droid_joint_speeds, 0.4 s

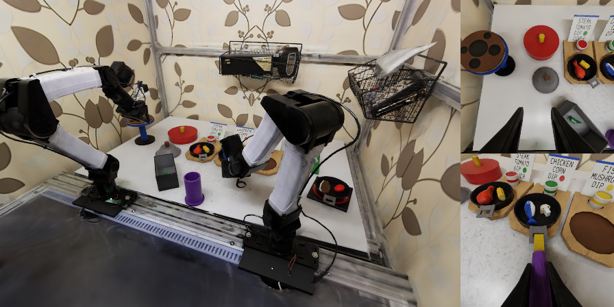R joints 53 83 21 21 23 17, 254 -82 51, 74 32 -59, 41 -91 1, 22. L joints 6 56 55 -55 4 6, 257 322 200, 57 -1 -82, -1 -100 0, 44. Camera -390 -300 533, 80 29 -52, 34 -94 0

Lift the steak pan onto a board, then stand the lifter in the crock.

[0.00, -0.23, 0.11, -0.35, -0.01, -0.01, 1.00, 0.00, 0.00, 0.00, 0.00, 0.00, 0.00, 0.52]
